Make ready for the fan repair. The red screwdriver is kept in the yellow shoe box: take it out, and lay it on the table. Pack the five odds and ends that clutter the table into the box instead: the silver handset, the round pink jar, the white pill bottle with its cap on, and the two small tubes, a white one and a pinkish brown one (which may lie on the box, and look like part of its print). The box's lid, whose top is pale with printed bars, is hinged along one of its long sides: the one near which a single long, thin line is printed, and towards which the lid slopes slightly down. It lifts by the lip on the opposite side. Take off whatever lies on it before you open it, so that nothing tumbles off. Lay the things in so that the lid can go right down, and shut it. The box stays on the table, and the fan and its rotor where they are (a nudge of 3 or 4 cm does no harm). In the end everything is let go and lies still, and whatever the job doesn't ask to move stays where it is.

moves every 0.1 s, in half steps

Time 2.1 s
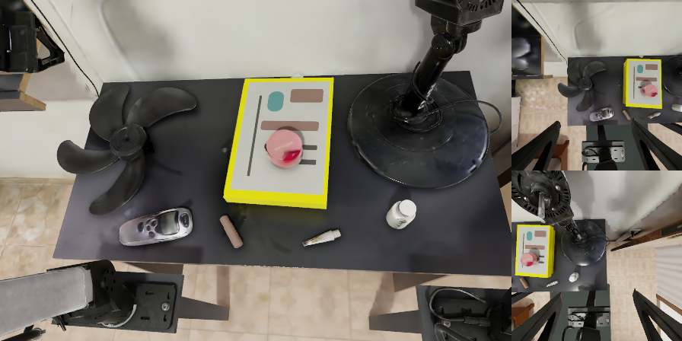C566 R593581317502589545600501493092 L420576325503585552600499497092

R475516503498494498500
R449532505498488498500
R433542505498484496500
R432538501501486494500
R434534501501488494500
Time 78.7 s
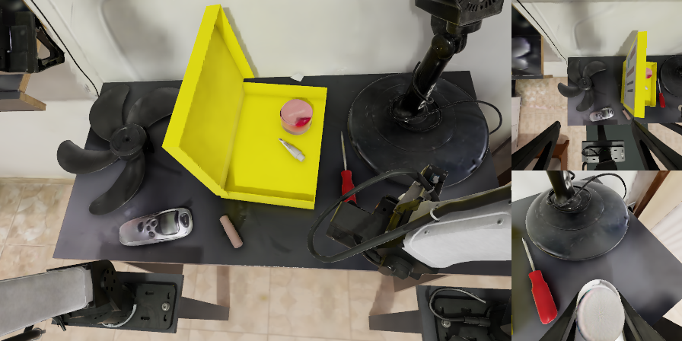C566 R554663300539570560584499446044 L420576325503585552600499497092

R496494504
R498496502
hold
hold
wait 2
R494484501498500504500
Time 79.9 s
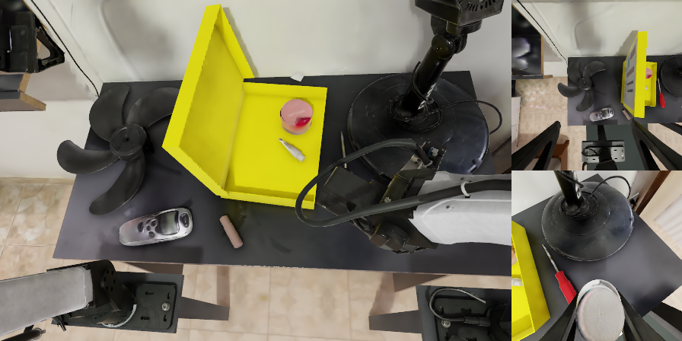C566 R548653304536576554582503442044 L420576325503585552600499497092

R426494512473504527500
R424506510469504525500
R425516508465504522500
R424514512467504523500
R418516513467506525500
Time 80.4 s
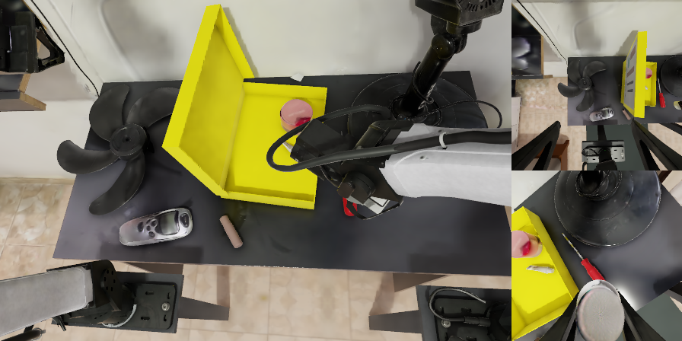C566 R532648310523589539578507438044 L420576325503585552600499497092

R414522511465506524500
R418524511467506525500
R419528509467508525500
R417530509465510526500
R421530508467510525500
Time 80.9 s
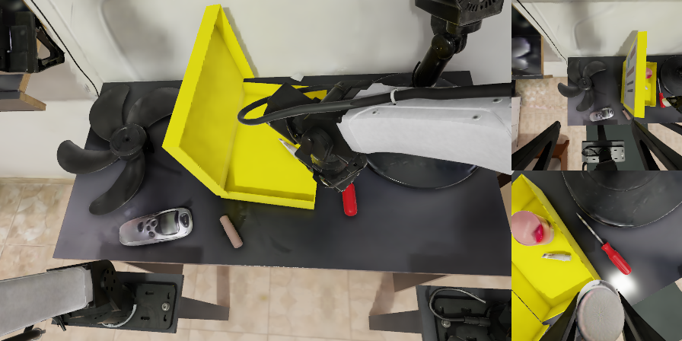C566 R516650316511597522574507434044 L420576325503585552600499497092

R421538506463512526500
R417544507461512526500
R431542503465510522500
R438550497463510522500
R440556496463510524500
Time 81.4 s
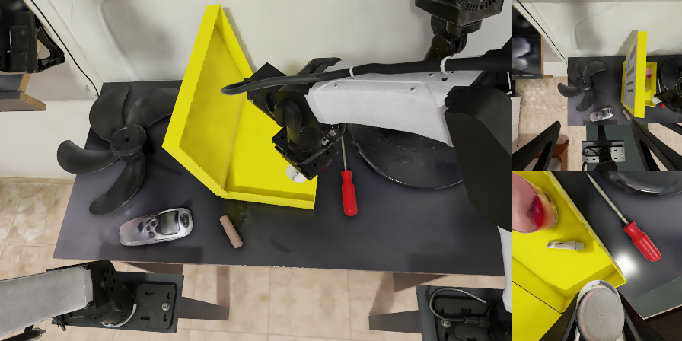C566 R504655321499600505570504429044 L420576325503585552600499497092

R446562496468510521500
R461566488470508515500
R474566483479506510500
R482562484485506508500
R490556483489504507500
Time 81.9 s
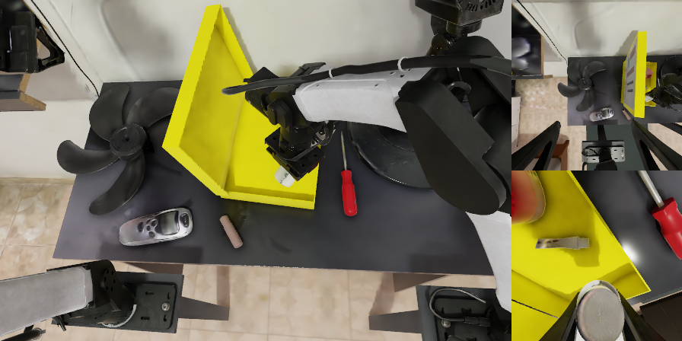C566 R499664322492600497568503426044 L420576325503585552600499497092

R500556478488504503500
R507560471486504498500
R509558471484504498500
R509554471486504498500
R507550473486502498500
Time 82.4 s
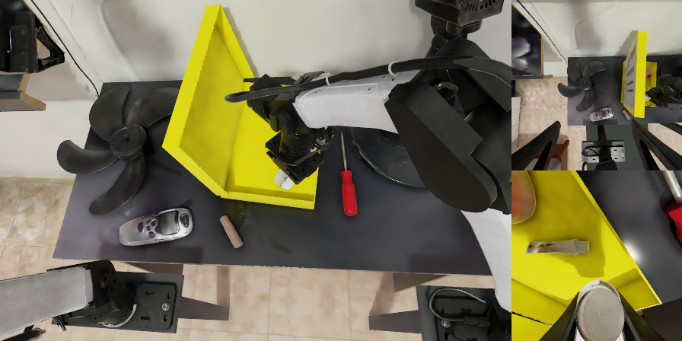C566 R499668322492600497567503426044 L420576325503585552600499497092

R502544478486502498521
R498540482486502498521
R491534487488504501511
R489526491490504501500
R491522491490504503500
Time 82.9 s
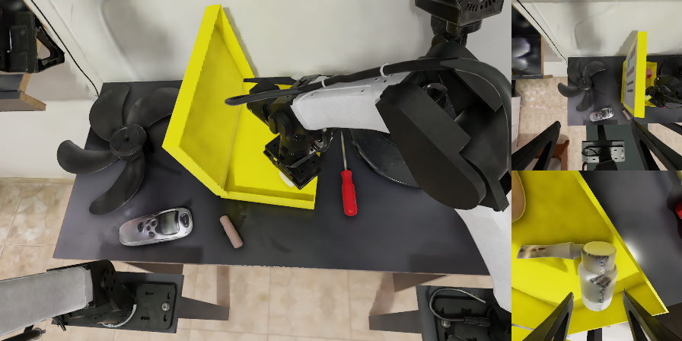C566 R498670322492600496567502426064 L420576325503585552600499497092

R493522489490502503500
R496524485490502501500
R496524485490502501500
R496524485490504501500
R498520486492502501500
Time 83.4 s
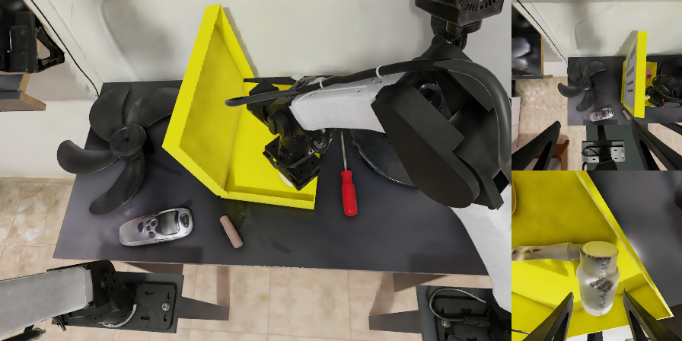C566 R498672322492599493567500426064 L420576325503585552600499497092

R497512490494502501500
R497504494
R498502496
hold
hold
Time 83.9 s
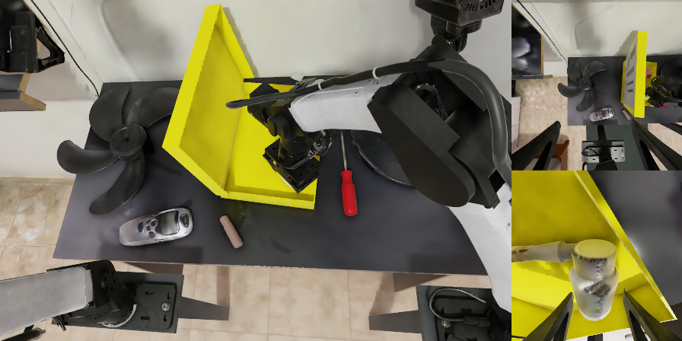C566 R498673321491599491566499425064 L420576325503585552600499497092

hold
R493484505 L509516489497514508493
R489466511 L520532480496526516493
R489438511 L527546471496536522490
R491422507 L528546467497542526493
R493436505 L515530475498530522500
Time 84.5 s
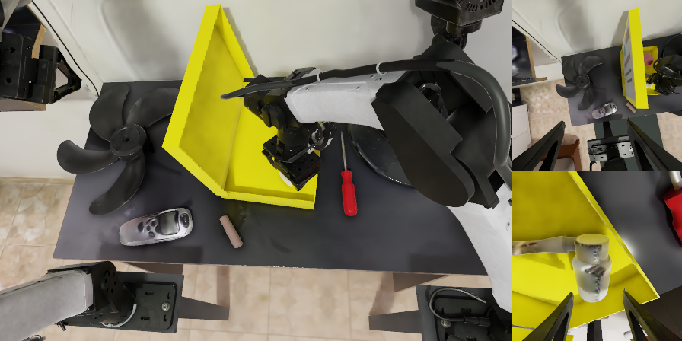C566 R498669320495599488566494425064 L424582321505587549598504483080

R493432509509500507500 L515530477498532522493
R495426510509500509500 L518538478495536524493
R514418500509500507500 L523548470495542526490
R527418495509500507500 L524548468495544528493
R554428482508500505500 L521544470497542526489
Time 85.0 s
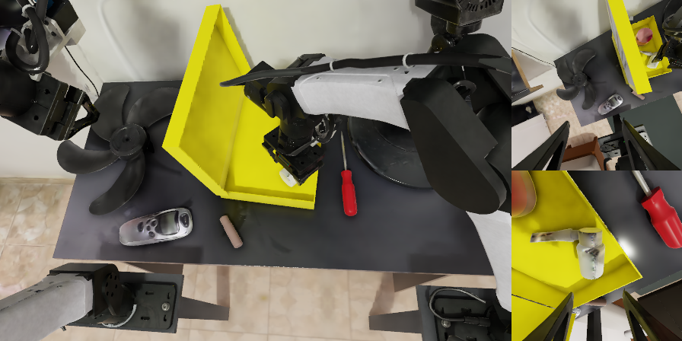C566 R500659320493599490566497425064 L429592314505590544589516457065

R573440474 L519540474497540524492
R571454473 L514534479498534520500
R571462473504496502500 L512532481496532518493
R573468472506494503500 L514532481498530518493
R578470470506494503500 L514534479498532518500
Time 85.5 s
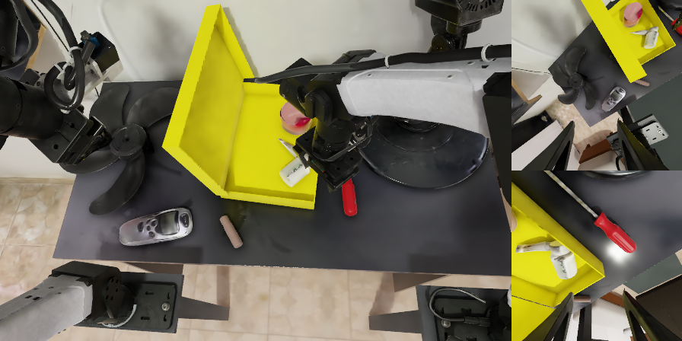C566 R514653314494599488564495423064 L433598310505591541577523440054

R580472470508494503500 L514534479498532518500
R582474471508494503500 L514534479496532518500
R582478469506494503500 L514534479496532516500
R582482469506494503500 L514534479496532516500
R582484469506494503500 L514534479498532516500
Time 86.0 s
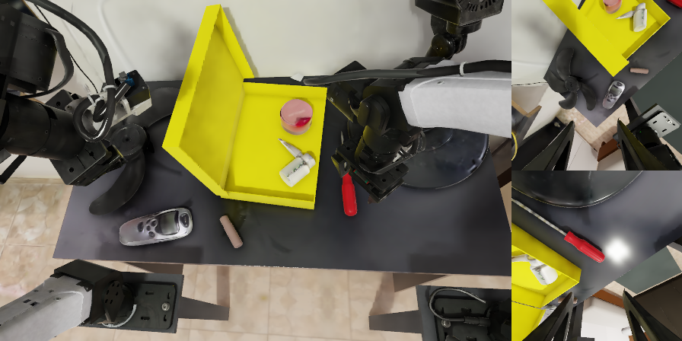C566 R532650306493599488563495423064 L437605305505593536559527424054

R582486469508492503500 L516534482498532516500
R582488469508492503500 L514534481496532516500
R582490467506492503500 L514536481496532516500
R580492466506490501500 L514534481498532514500
R582494465506490501500 L516534482498532514500
